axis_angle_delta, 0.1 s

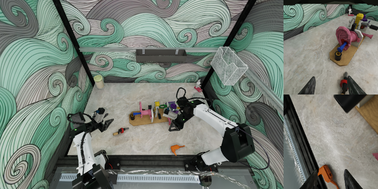R 202 -126 124, -19 51 -84, 81 -41 -43, 45. L 235 280 197, 69 -61 -39, -67 -75 -2, 56. Camera -132 66 861, 65 1 -76, 1 -100 0

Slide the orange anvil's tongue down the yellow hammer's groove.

right position: -2.9 -1.8 -1.2; rotation: -0.66 -0.28 0.70 12.8; gripper: 4.6
left position: -0.5 -0.7 -0.2; rotation: -0.56 -0.12 -0.82 4.0; gripper: 5.7
